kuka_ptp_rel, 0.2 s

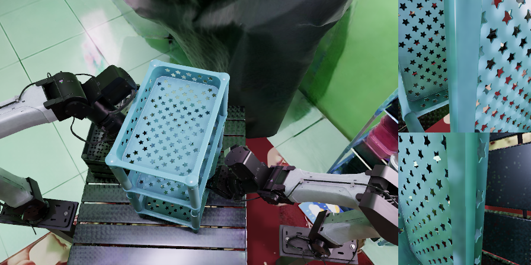R joints 65 76 30 0 -11 78, 113 -82 69, 11 69 -71, -12 -70 -70, 11. L joints -55 83 82 -62 25 -52, 135 82 234, -11 -57 -81, -13 -80 58, 12. Camera -216 -87 984, 48 5 -88, 11 -99 0

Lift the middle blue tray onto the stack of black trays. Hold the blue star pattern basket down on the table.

R: GRIP(0.0)
L: PTP_REL {A1 3.57, A2 -0.12, A3 2.26, A4 -4.15, A5 0.85, A6 3.64}
L: GRIP(0.0)
